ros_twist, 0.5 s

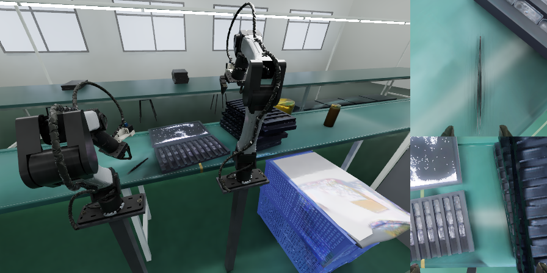R 274 -299 308, 46 1 -89, -1 -100 -2, 93. L 192 213 89, 39 -33 -86, -64 -77 0, 37. Camera -446 49 509, 83 -25 -50, -28 -96 0

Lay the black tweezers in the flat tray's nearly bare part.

right_twist: {linear: {x: 0.000, y: 0.000, z: 0.000}, angular: {x: 0.00, y: 0.00, z: 0.00}}
right_gripper: {position: 0.093}
left_twist: {linear: {x: 0.000, y: -0.001, z: 0.000}, angular: {x: 0.00, y: 0.01, z: 0.00}}
left_gripper: {position: 0.036}
